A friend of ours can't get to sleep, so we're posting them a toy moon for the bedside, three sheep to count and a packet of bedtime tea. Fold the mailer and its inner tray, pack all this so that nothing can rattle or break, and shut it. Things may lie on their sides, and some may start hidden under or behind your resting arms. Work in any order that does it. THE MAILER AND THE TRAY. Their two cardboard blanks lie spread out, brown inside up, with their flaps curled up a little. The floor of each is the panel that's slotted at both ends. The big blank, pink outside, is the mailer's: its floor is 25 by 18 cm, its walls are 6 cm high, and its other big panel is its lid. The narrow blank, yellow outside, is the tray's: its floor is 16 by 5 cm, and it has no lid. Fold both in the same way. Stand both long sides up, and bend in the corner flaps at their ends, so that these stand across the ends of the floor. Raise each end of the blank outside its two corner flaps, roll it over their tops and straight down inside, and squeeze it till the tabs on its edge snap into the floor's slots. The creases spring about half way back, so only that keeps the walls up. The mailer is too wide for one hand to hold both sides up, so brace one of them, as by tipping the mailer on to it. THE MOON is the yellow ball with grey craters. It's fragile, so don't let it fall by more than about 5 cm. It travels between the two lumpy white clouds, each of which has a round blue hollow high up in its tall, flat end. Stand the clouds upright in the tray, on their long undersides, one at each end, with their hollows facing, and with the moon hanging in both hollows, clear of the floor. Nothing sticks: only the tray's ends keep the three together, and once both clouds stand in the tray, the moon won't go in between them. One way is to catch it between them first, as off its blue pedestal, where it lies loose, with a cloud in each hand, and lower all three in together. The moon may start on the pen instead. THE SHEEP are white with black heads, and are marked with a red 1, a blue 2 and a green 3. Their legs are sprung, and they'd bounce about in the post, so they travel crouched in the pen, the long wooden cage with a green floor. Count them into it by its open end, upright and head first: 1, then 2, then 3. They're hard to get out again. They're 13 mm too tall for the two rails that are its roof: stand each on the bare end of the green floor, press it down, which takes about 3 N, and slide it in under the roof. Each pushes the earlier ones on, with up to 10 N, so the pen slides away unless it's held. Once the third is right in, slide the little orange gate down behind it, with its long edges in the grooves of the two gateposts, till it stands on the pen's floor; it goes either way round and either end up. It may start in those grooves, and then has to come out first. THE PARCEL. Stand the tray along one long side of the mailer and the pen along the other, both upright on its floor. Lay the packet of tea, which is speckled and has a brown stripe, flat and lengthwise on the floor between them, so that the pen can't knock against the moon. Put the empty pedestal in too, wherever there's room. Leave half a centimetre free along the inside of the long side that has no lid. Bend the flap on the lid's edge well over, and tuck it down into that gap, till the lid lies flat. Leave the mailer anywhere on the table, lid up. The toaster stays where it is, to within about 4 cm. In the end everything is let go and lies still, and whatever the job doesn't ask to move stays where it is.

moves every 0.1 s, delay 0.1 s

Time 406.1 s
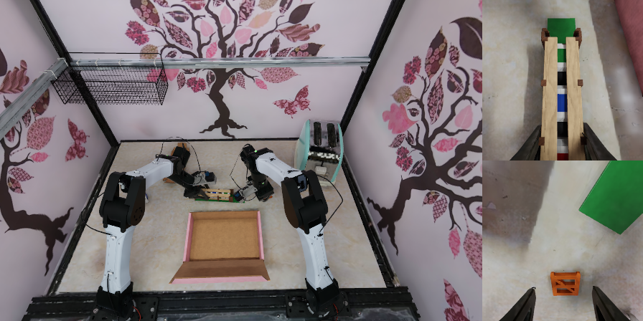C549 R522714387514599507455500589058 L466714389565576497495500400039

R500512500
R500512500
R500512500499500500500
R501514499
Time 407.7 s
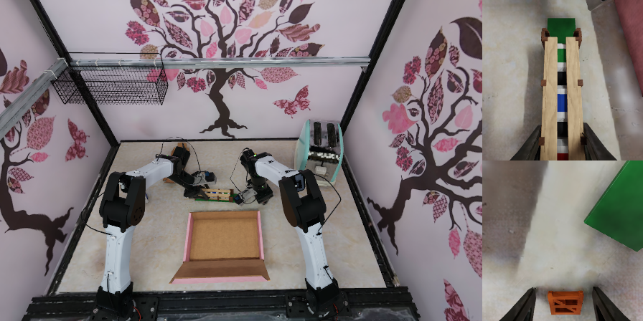C549 R522719387514599507455500589058 L466714389565576497495500400039

R501504499
R501504499499500500464
R501504499499500500464
R502504497499500500476
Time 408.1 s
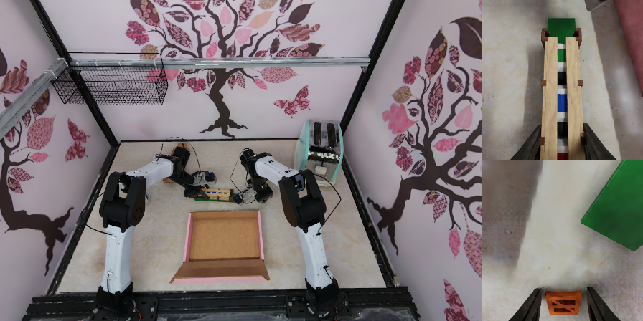C549 R521719388513599508455499589034 L466714389564576497495500400039

R503504496498500499489
R503504496498500499489
R503504496498500499489
R503504495
R503504495
R503504496
R503504496
R503504496
R503504496
R503504496
R503504496
R502486495
R502469495
R500463495497502504490
R497460500497504510490
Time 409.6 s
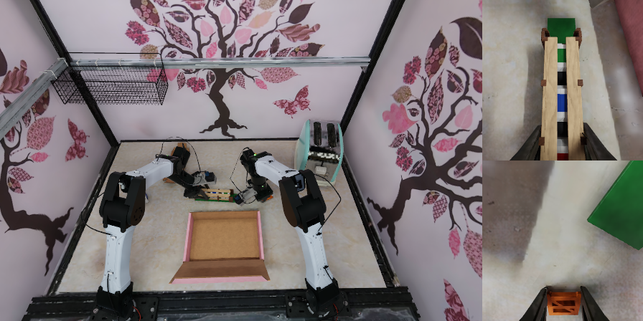C549 R522716386515599504454503589034 L466714389564576497495500400039

R491462501497507517490
R488463502496509522490
R484464502496510526490
R479464502496510527490
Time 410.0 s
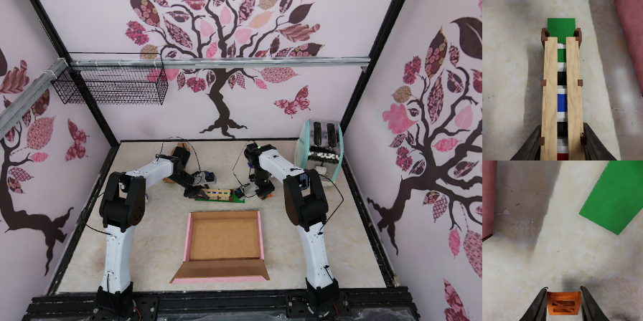C549 R521711386501600497460503591034 L466714389564576497495500400039

R474465502496511528490
R471465503496511529490
R471467504496512529490
R473469504495512529490
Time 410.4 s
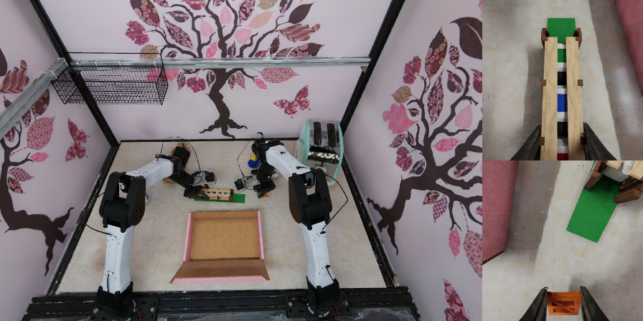C549 R516708386478597490468503595034 L466714389564576497495500400039

R475470505495512529490
R475471506496512530490
R475473507496512530490
R475474506496512530490
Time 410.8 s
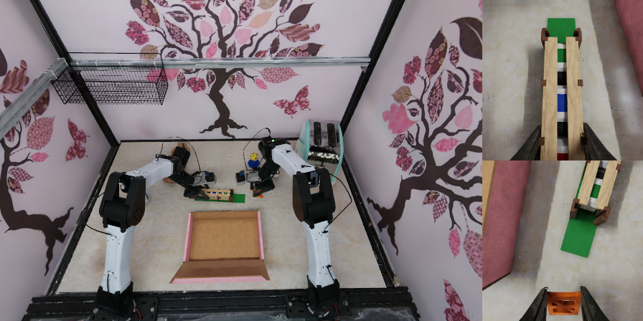C549 R511706385453587485479506598034 L466714389564576497495500400039

R475471508496512530490
R475468509497512530490
R475466510498512530490
R476465510498512531490
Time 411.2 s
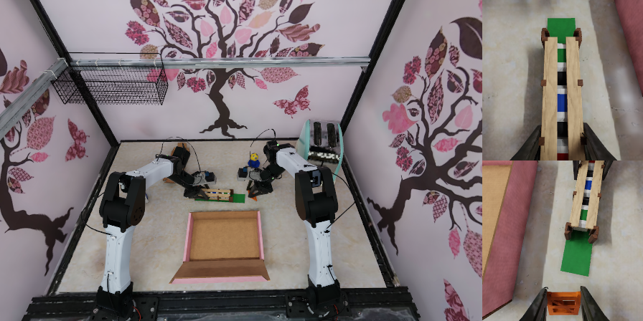C549 R506706384434573484489512599034 L466714389564576497495500400039

R476462511499511531490
R477457514500511532490
R478454515501511532490
R479452514501511532490
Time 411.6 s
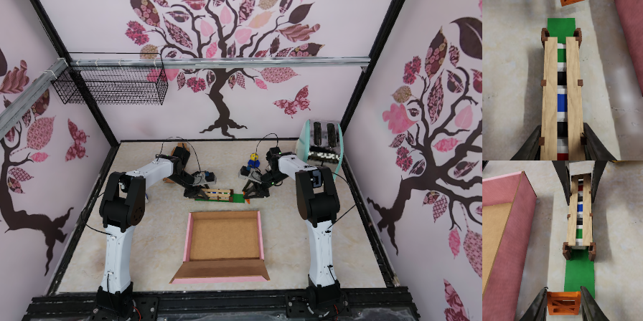C549 R501706384417555487498520598034 L466714389564576497495500400039

R479452514501511532490
R480451515501511532490
R480451517502510532490
R480451518503509532490
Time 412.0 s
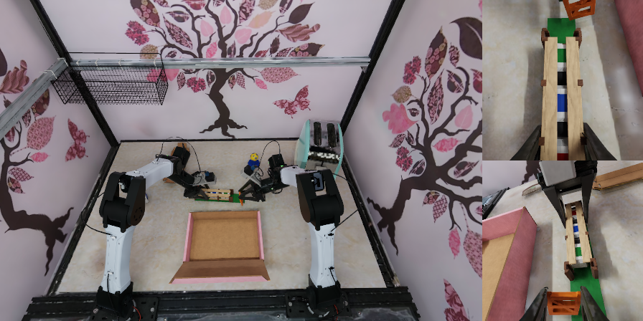C549 R497706384406534496507531595034 L466714389564576497495500400039

R481453520506505525490
R483453520509502520490
R486457515510500515490
R488469510509498510490
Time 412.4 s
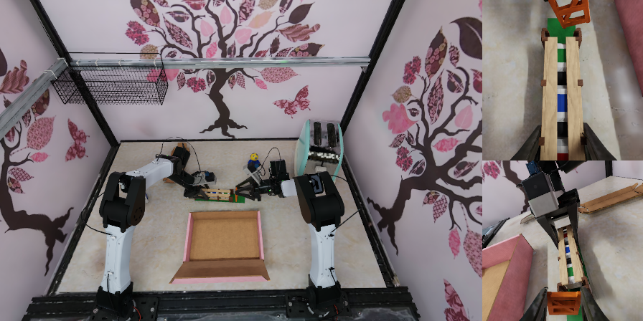C549 R494700388402520503510530595034 L466714389564576497495500400039

R491480507507497507490
R491487506506497505490
R491489506506497505490
R492484506507497504490
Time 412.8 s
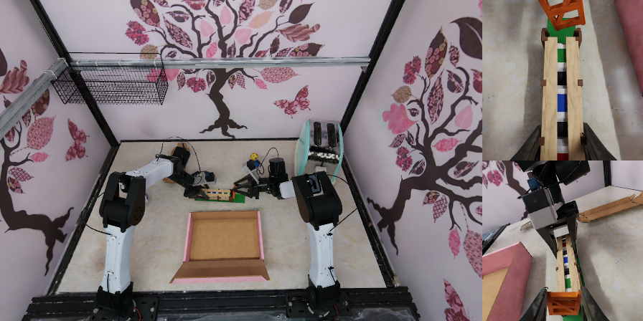C549 R492701389402519503509532594034 L466714389564576497495500400039

R494481506507497504490
R495479506508498504490
R495479506508498504490
R495479506508497504490
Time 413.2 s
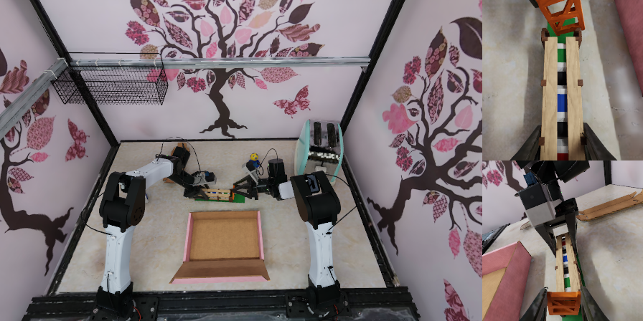C549 R492702389402519503509532594034 L466714389564576497495500400039

R495479506508497504490
R495479505508497504490
R495479505508497504490
R495479505508497504490
R495479505508497504490
R495479505508497504490
R495479506508498504490
R495480505507498504490
R496484503506498503490
